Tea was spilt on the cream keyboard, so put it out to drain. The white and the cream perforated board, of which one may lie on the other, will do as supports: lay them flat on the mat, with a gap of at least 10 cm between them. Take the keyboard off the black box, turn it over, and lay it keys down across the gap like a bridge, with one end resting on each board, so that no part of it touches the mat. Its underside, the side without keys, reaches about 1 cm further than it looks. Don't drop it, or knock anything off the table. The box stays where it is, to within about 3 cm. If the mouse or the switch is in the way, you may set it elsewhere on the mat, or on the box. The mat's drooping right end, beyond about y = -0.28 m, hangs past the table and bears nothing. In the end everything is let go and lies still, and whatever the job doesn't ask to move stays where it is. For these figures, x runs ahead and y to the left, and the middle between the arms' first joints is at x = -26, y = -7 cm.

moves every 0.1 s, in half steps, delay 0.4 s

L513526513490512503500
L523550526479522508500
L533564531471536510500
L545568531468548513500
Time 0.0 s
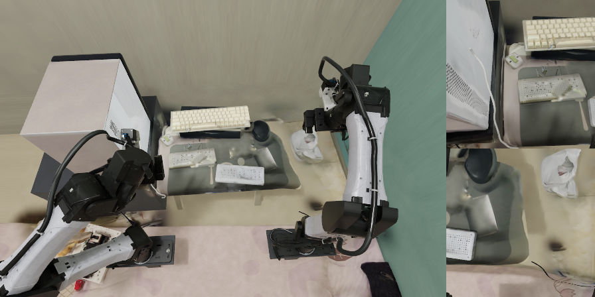C556 R571648368497589546600501504092 L440648342498556583600500502092

L552566532470554512500
L555562530471558510500
L554558531474558511500
L551554530477556512500
L552546536479556512500
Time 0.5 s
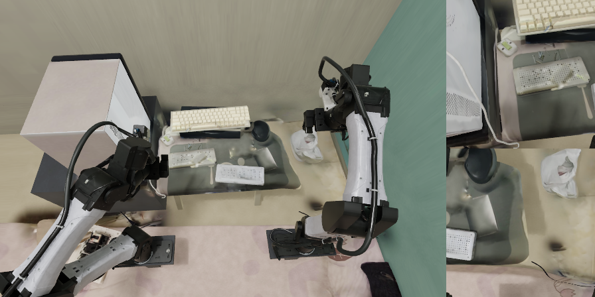C556 R571648368497589546600501504092 L443658349504567574600503492092

L552538543484556512500
L550532544487554513500
L550524547492552514500
L552520548495552515500
L551522546497550514500
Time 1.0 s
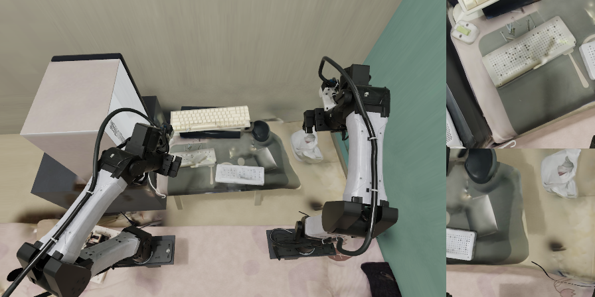C556 R571648368497589546600501504092 L451673356516583554592508461092

L550526547498550515500
L552530548499552514500
L546534552502552515500
L539540553503554517500
L527544556507552515500
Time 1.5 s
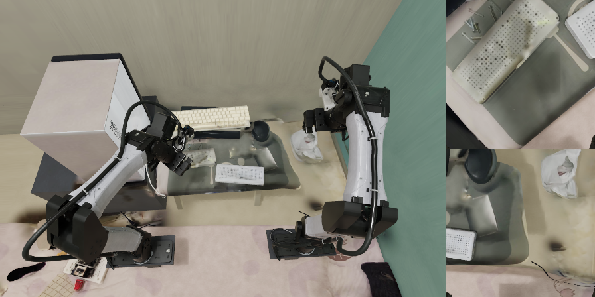C556 R571648368497589546600501504092 L458685363518592536575510435092

L516546558507552512500
L510532548507542508500
L504530537506538506500
L504526533507534503500
L503530528504530502500
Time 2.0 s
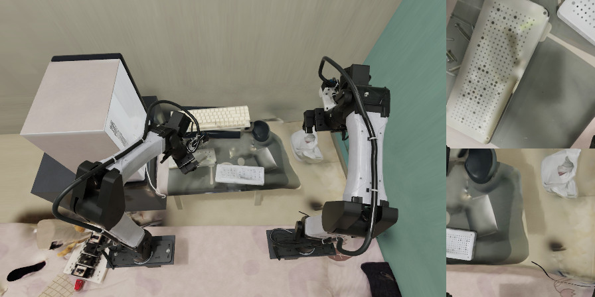C556 R571648368497589546600501504092 L463699371516595526551515415092

L503532520501526502500
L501526513500520500500
L501518513503520498500
L502516515503518498500
L502516515503518498500
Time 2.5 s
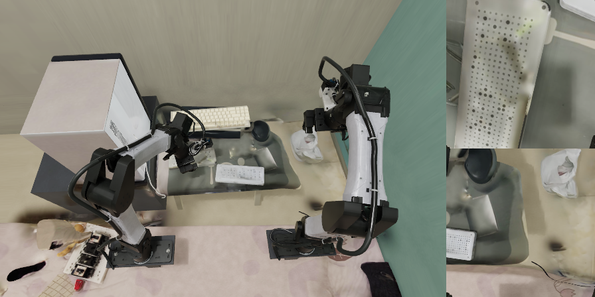C556 R571648368497589546600501504092 L463707376515596524531518407092

L502516515503518498500
L502514515503518498500
L502514515503516498500
L503512512502514499500
L504508507501508497500
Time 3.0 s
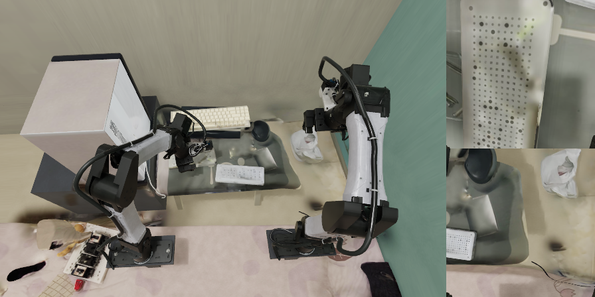C556 R571648368497589546600501504092 L463711379517595525521521404092

L503504505501506497500
L503502505
L502502503
L502502503
L502502503
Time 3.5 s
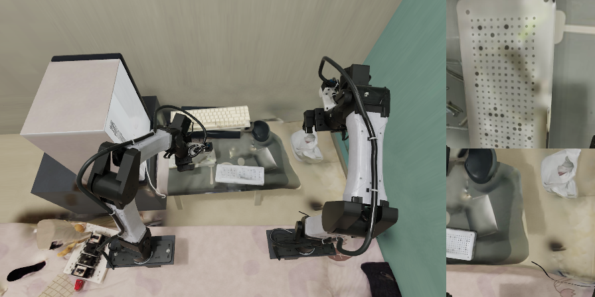C556 R571648368497589546600501504092 L462713381518595525513523404092

L502502503
L503502505
L504502502
L503504501
hold
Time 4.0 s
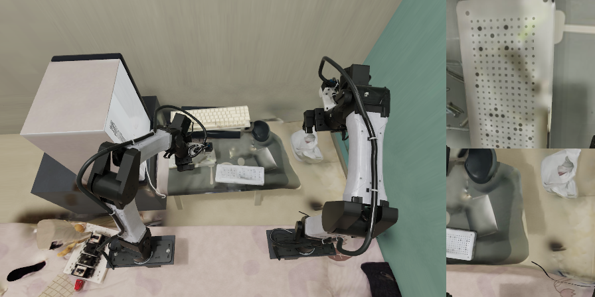C556 R571648368497589546600501504092 L462713381518595525512523404092

hold
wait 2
L503514505499498498500
L503524510496498498500
L506526522496496498500
L508520537500496496500
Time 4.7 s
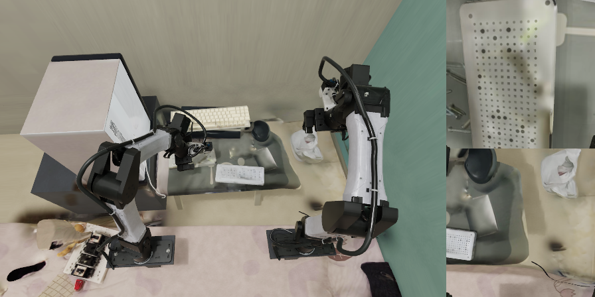C556 R571648368497589546600501504092 L463713382520595525512523404092

L508510544498496497500
L507498550495498496500
L506496541490498495500
L505498535486500492500
L504506518484502493500
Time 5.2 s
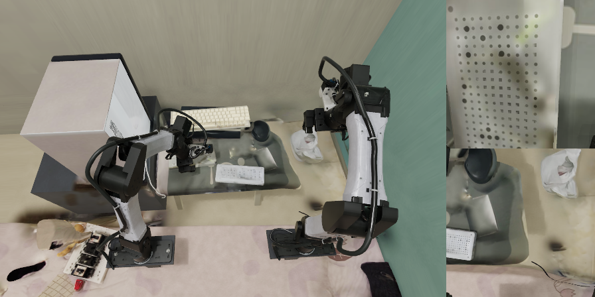C556 R571648368497589546600501504092 L463720383520596521513519403092

L505510509484502493500
L505506509491502496495
L505504509496502498495
L505502509500502500490
L505502511503502501490
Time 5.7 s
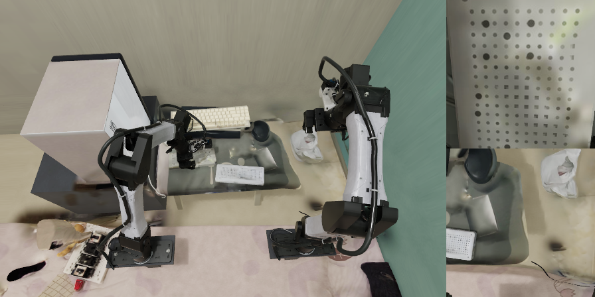C556 R571648368497589546600501504092 L462723387521597510515507401092

L503500512503502501490
L504500514504502502490
L504500514504502502495
L504500514504502502495
L505466516508494502495
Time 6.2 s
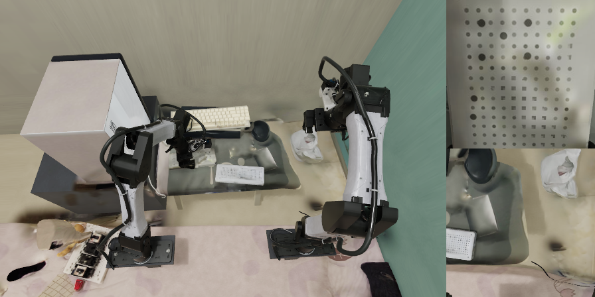C556 R571648368497589546600501504092 L462723386523597505515502401082

L507432519515486502505
L506422506514470503500
L502414492514456503500
L503420486513448502500
L498440478509444499500
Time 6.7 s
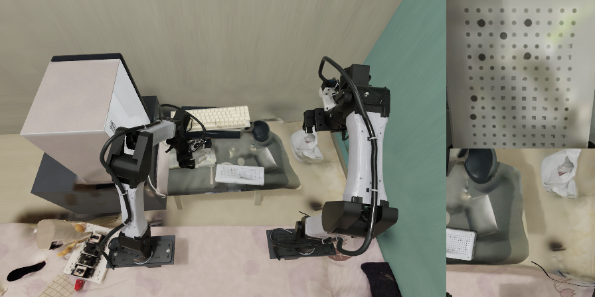C556 R571648368497589546600501504092 L462723386523597505516502401081

L491462477507442500500
L488470479506440499500
L487470482506440499500
L485470483508438498500
L482470485509438499500
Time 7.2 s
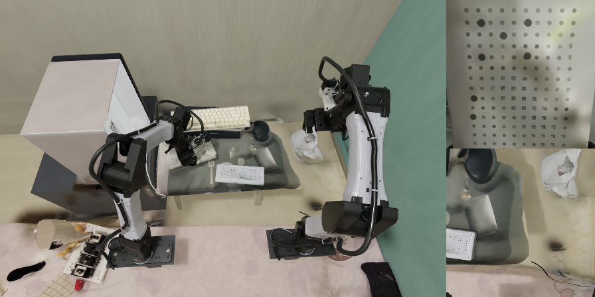C556 R571648368497589546600501504092 L462714384519597515539506408081

L480470486509440499500
L476470491509440499500
L473470493509440499500
L467472496509440499500
L463472497510438501500
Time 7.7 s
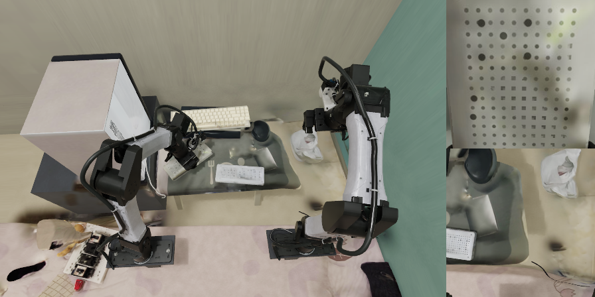C556 R571648368497589546600501504092 L460714380513597519568505427081

L458474500512438500500
L456476501512438500500
L455490499509438499500
L458504497505438501500
L468500498505454501500
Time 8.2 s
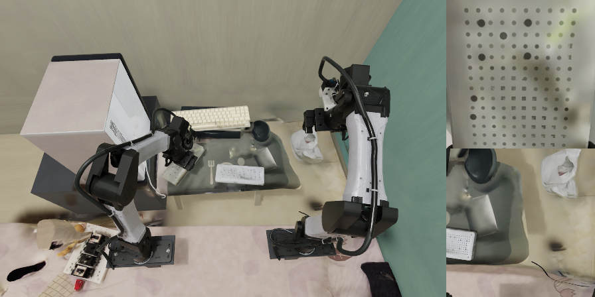C556 R571648368497589546600501504092 L455714377506597522588505454081

L478506499504466502500
L484512500504474502500
L486520497502480503500
L485522495499482505500
L487518494499484505500
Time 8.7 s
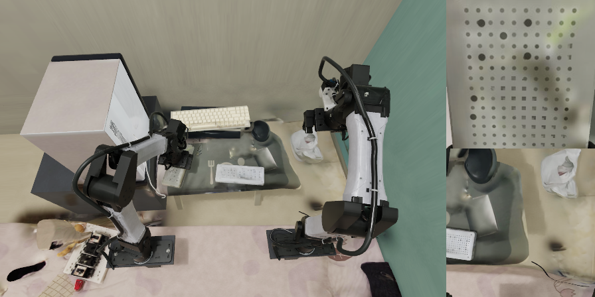C556 R571648368497589546600501504092 L450716377500597523598504483081

L486514497500486504500
L489514497500488504500
L488514496500488504500
L488512496500488504500
L489506497501490506500
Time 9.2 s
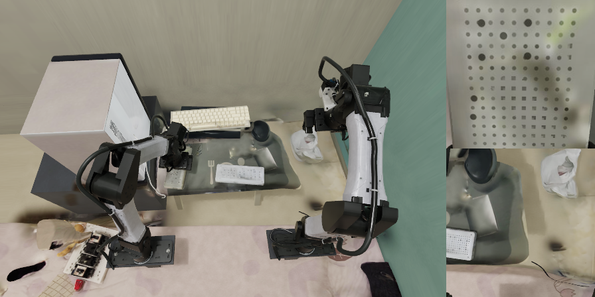C556 R571648368497589546600501504092 L450720376499597522600503492081

L489502497501492506500
L489502497501492506500
L489502497501494506500
L489500497501494506500
L488500496501494506500
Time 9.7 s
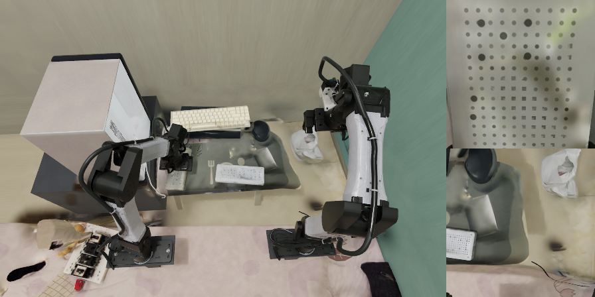C556 R571648368497589546600501504092 L450723376498598522600503495081

L489500497501494506500
L489500497501494506500
L489500497501494506500
L488500496501494506500
L488500496501494506500
L489500497501494506500
L489500497501494506500
R476516496502486499500 L489500497501494506514
R452534490505470497500 L489500497501494506511
R443540488505464497500 L495470503507496503507
R443534488507462496500 L505440511513498502500
R448532492507462496500 L507412519520500497500
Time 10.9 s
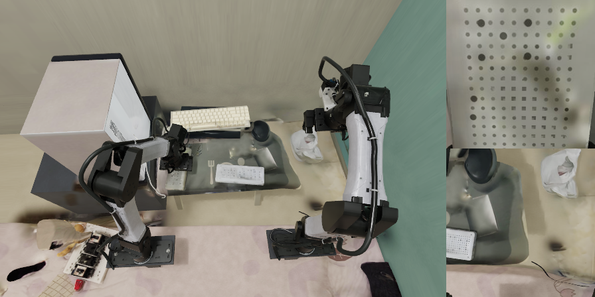C556 R571649368497589546600501504092 L450723376498598522600503496083

R461522493505470497500 L512412530523500495500
R461524493505470497500 L516400518525502494500
R455526495508468498500 L515396498521504496500
R448534492506464499500 L517388485524504497500
R445536491506462499500 L515390479530502496500
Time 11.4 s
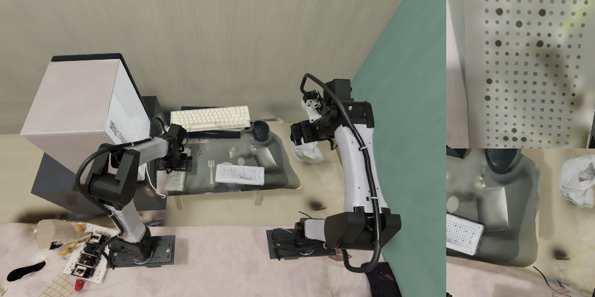C556 R563658367491589546597499522092 L448719375495597523600505498091

R446536493508462498500 L511398468532500495500
R448534492508462498500 L503408451530500496500
R462520491506472499500 L498438459520500497500
R462520491506472499500 L498440462521498499500
R456524494506470499500 L499438456522498498500
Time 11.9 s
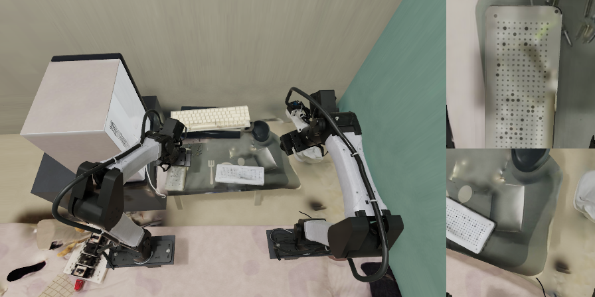C556 R555666366484588545591495540092 L450702372498594535600504497091

R451532492506466499500 L501424448528498497500
R461524493504472500500 L500432462526498496500
R463526492504472500500 L497434464526496496500
R456528494507468500500 L495434461524496497500
R450538491504464500500 L496422455527496495500
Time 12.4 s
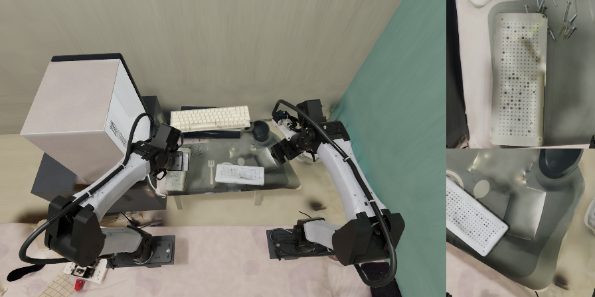C556 R547674366479587544583492556092 L450689363499588548600502497091

R460528492504470500500 L497432469525496494500
R460532492502470499500 L494426471526494493500
R456542494500468500500 L492416467529494494500
R451556492497466499500 L492398463534494491500
R462546491496472498500 L493404476533494489500
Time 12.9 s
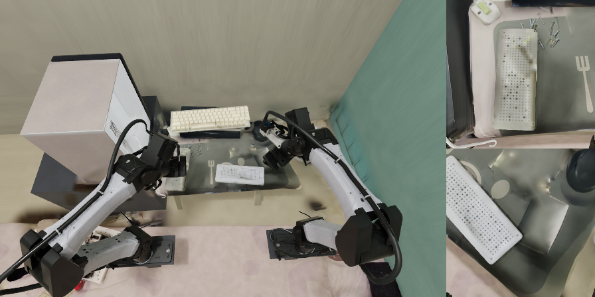C556 R540681365473587542572489569092 L451677355501579561600500498091

R460540489499470498500 L479406480530492491500
R458536493503468501500 L467408476526492493500
R453542489504464502500 L461398470530494491500
R462534488501470502500 L469410477527496491500
R456542485503466501500 L462426488522494498500
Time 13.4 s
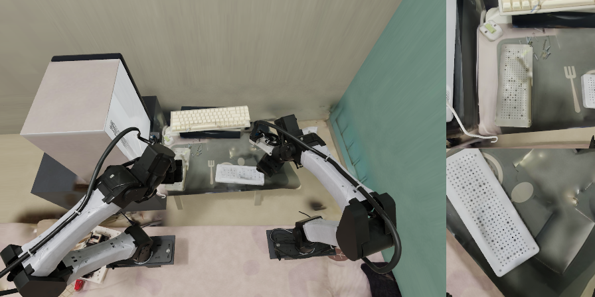C556 R533690365468587537559488580092 L450666347502570572600499498091

R446550488505460501500 L456440494516492507500
R453548484501464502500 L462454495511494507500
R459544483501464502500 L475460497511498503500
R459536487504466502500 L482468497508500502500
R460536484502466503500 L486472497507500500500
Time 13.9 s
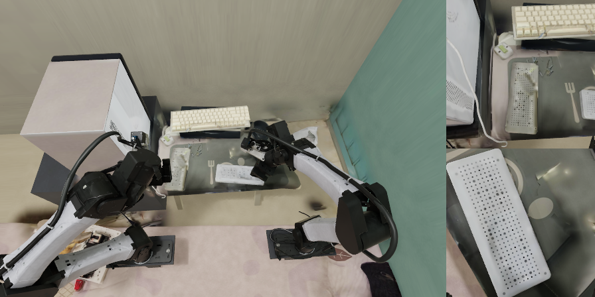C556 R526698364462586534544485588092 L444653343501560580600498500091

R465534484501470502500 L488472496506500499500
R474522488499478503500 L489474497506500499500
R474516492502480503500 L491474496506500499500
R475512497505482504500 L491474496506502499500
R474514495504480502500 L491474496508502498500
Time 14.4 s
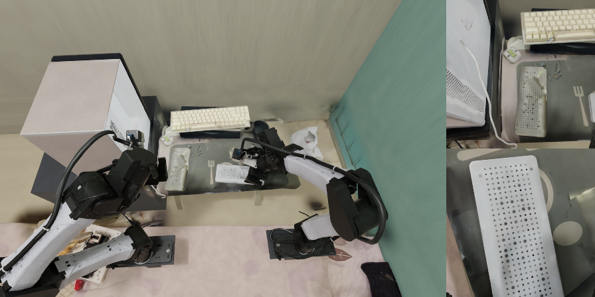C556 R519706363457586528527482595092 L442651343498559581600501502091

R477514493504482502500 L492474495506502499500
R476514496504482502500 L492474495508502498500
R476512496504482502500 L493474497508502498500
R480512494502484503500 L492476495508502498500
R484508493500486504500 L492476495506502499500
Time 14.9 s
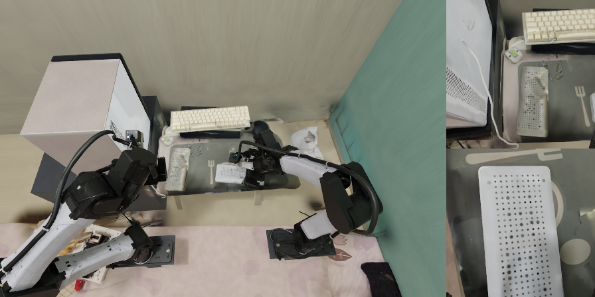C556 R516709364454585527519480596092 L441651343498559581600501502091

R488504491499490503500 L493476497506502499500
R489504490499492503500 L493476497506502499500
R490502492499492503500 L493476497505500497500
R490502492499494503500 L493476497505500497500
R489502493499494503500 L493476497507500496500
